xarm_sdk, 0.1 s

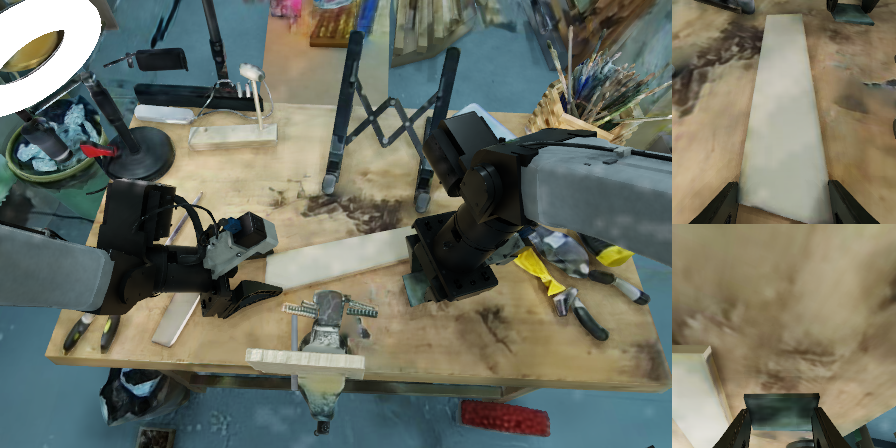R 266 -140 37, -3 21 -98, -95 -30 -3, 41. L 296 67 14, 18 -82 -54, -97 -22 2, 58. Camera 54 -4 570, 49 -4 -87, -4 -100 2
right.set_servo_cartesian([265.6, -140.5, 37.4, -178.0, 11.9, -72.1])
right.set_gripper_position(379)
left.set_servo_cartesian([296.3, 67.4, 13.7, 177.8, -57.0, -75.2])
left.set_gripper_position(534)

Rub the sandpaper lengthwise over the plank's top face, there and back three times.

right.set_servo_cartesian([246.6, -144.9, 31.4, -178.5, 13.6, -71.7])
right.set_gripper_position(272)
left.set_servo_cartesian([296.4, 67.6, 13.7, 177.9, -56.9, -75.3])
left.set_gripper_position(418)
